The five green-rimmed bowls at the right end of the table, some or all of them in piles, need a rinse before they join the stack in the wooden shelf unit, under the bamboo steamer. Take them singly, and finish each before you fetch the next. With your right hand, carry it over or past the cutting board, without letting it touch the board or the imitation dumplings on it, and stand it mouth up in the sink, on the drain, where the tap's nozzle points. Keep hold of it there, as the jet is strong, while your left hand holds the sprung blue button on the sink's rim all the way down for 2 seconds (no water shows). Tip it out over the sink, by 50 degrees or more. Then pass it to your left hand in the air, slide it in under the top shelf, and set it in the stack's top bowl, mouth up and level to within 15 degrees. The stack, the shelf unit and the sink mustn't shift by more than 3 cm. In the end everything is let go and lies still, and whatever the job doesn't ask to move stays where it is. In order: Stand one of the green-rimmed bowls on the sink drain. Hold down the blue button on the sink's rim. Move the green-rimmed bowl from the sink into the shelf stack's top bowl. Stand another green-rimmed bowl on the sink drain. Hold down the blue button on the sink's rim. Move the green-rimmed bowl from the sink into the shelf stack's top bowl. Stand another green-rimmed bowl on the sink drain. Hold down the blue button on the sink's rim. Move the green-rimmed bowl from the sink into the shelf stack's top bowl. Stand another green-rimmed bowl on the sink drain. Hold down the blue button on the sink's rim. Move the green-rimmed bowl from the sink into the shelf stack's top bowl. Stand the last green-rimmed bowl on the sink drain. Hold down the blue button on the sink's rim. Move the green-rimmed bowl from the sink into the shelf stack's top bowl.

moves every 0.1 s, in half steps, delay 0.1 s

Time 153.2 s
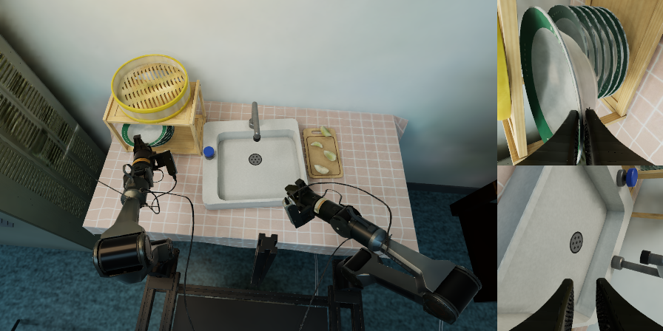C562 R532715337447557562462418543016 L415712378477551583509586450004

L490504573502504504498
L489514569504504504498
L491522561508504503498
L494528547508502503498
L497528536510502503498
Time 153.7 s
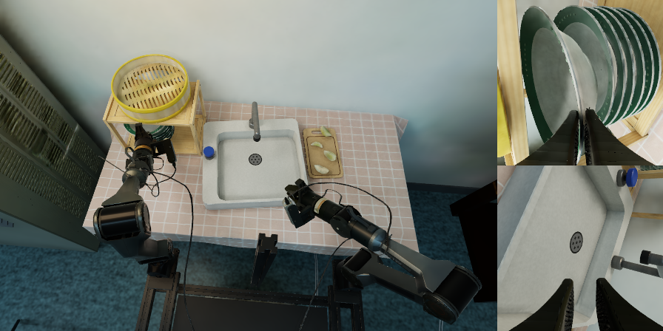C562 R532715337447557562462418543016 L413716393478548585506587452004

L498526528508502503498
L502524522508502501498
L503524516
L505526512
L504518504
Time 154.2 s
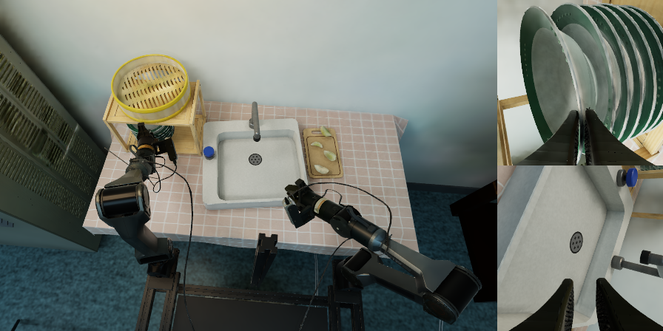C562 R532715337447557562462418543016 L412721397477544587505590456004

L506510500
L506504498
L506504496
L506504496
L506504496
L506504496500502500514
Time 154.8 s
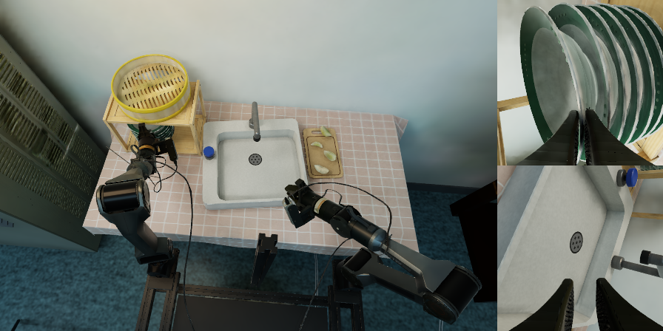C562 R532715337447557562462418543016 L412722398477544587505590456004

L506504498500500500507
L504502498
L502504498
L500504498
hold
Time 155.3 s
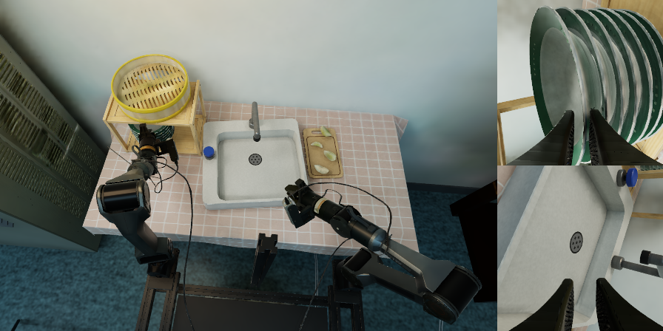C562 R532715337447557562462418543016 L412722398478543587505590457010

hold
L503498484
L505494467
L512486443
L518484424
L518488422
L516494428
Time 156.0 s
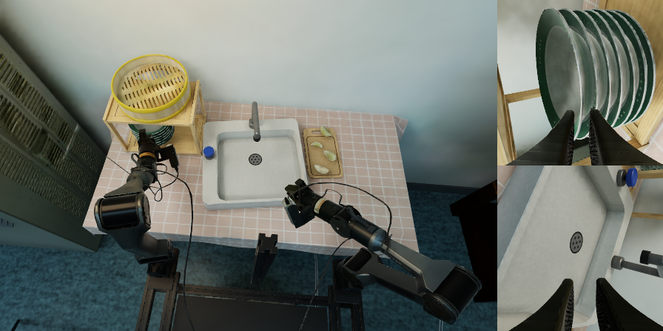C562 R532715337447557562462418543016 L415719387477541588505591459010

L510500455496500498536
L506504477496500498536
L501508492496500498523
L502508494
L502508494
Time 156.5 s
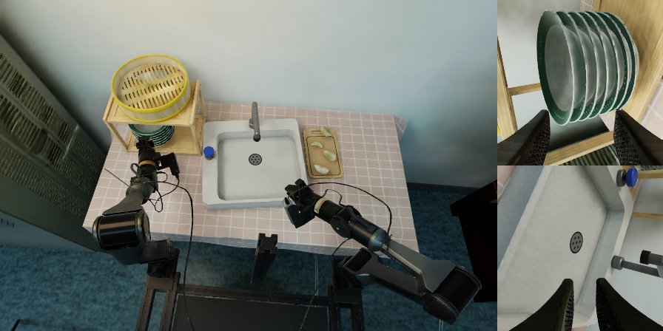C562 R532715337447557562462418543016 L416718383477541588505591459045

L502508494
L500506496
L500504498
hold
hold
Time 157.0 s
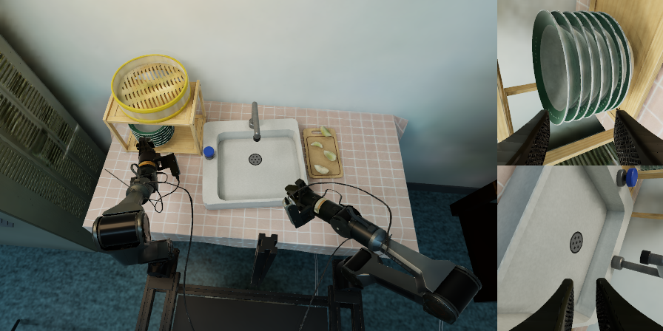C562 R532715337447557562462418543016 L416719382478543587505590457045

hold
hold
hold
hold
hold
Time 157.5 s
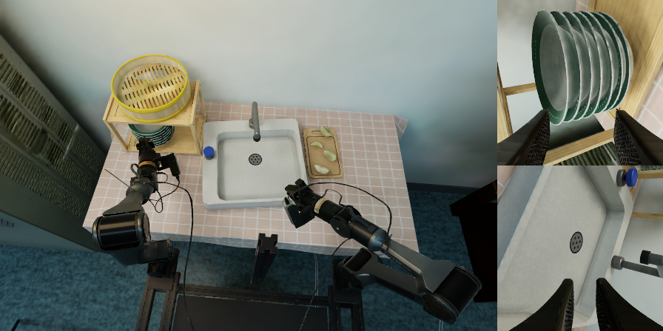C562 R532715337447557562462418543016 L416719382478543587506590457045

hold
hold
hold
hold
hold
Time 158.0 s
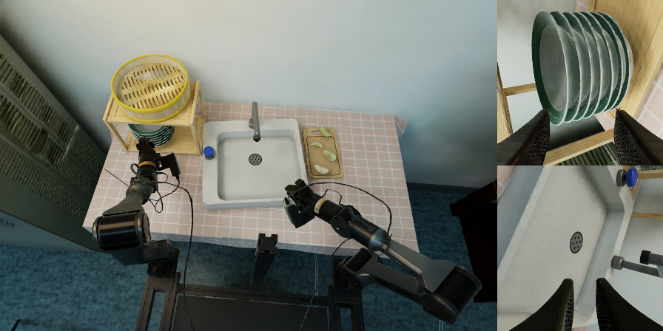C562 R532715337447557562462418543016 L416719382478543587506590457045

hold
hold
hold
hold
hold
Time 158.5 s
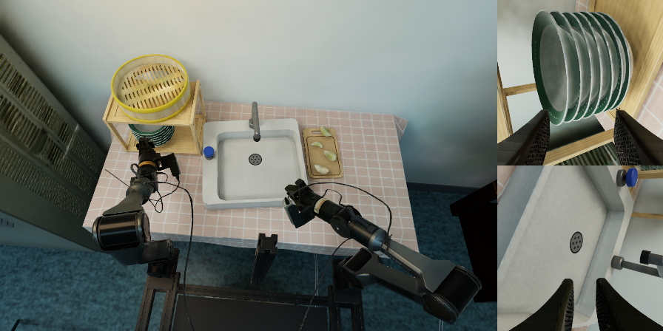C562 R532715337447557562462418543016 L416719382478543587506590457045

done
